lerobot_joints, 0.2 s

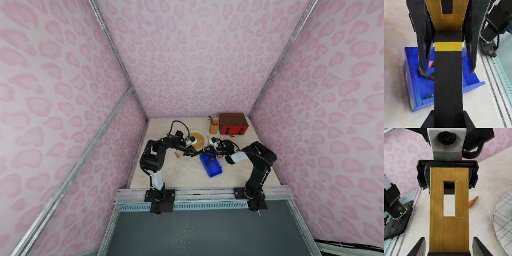R joints 28 105 31 67 -60 19, 261 -5 136, 4 100 -7, 89 -7 -44, 45. L joints -19 105 62 -41 68 55, 258 53 122, -26 -89 -38, -89 7 45, 24. Camera -134 87 887, 64 -1 -77, -2 -100 -1
{"right_j1.pos": 27.6, "right_j2.pos": 104.8, "right_j3.pos": 30.5, "right_j4.pos": 66.5, "right_j5.pos": -59.7, "right_j6.pos": 18.9, "right_grip.pos": 48, "left_j1.pos": -18.8, "left_j2.pos": 104.6, "left_j3.pos": 62.3, "left_j4.pos": -41.3, "left_j5.pos": 67.9, "left_j6.pos": 54.9, "left_grip.pos": 25}

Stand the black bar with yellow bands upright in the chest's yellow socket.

{"right_j1.pos": 27.5, "right_j2.pos": 104.9, "right_j3.pos": 30.7, "right_j4.pos": 66.9, "right_j5.pos": -60.1, "right_j6.pos": 18.7, "right_grip.pos": 46, "left_j1.pos": -18.8, "left_j2.pos": 104.6, "left_j3.pos": 62.3, "left_j4.pos": -41.3, "left_j5.pos": 67.9, "left_j6.pos": 54.9, "left_grip.pos": 14}
